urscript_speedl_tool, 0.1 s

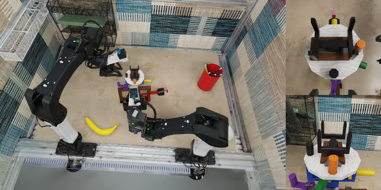R -25 699 420, -5 2 100, 100 -2 5, 30. L -94 660 499, 69 73 4, 4 2 -100, 31. Camera 946, 2 87 49, 100 -2 0

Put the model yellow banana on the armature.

speedl(in_tool([-0.003, 0.001, 0.004, -0.02, -0.04, 0.02]), a=5) # right
rq_move(168) # right
speedl(in_tool([0.000, 0.000, 0.000, 0.00, 0.00, 0.00]), a=5) # left
rq_move(165) # left
